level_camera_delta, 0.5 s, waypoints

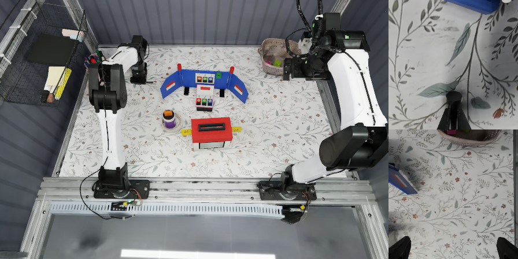R 344 588 520, 3 91 42, 100 -1 -4, 90. L -268 824 707, -16 96 24, 2 -24 97, 7. Camera 840, -1 88 47, 100 1 0

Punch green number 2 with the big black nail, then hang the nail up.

R498499499501500501501 L524479430486494498493
